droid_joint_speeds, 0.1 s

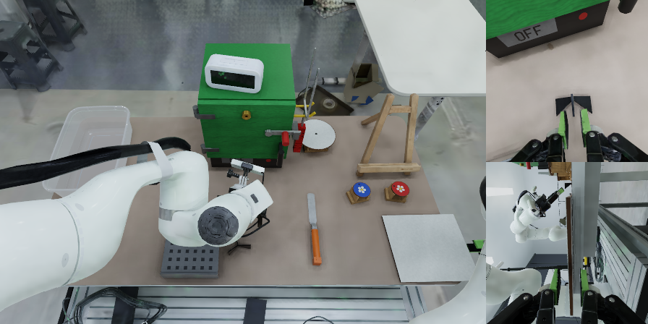R joints -24 61 -44 -94 48 41 -93, 296 -645 2, -2 100 1, -1 1 -100, 28. L joints 1 -5 -46 -141 53 160 -82, 395 4 76, 56 -14 -82, -23 -97 0, 20. Camera 1 -1 867, 56 1 -83, 1 -100 -1

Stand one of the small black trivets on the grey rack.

[0.00, 0.00, 0.00, 0.00, 0.00, 0.00, 0.00, 0.68, 0.07, 0.29, -0.04, 0.14, 0.50, -0.10, -0.35, 0.77]
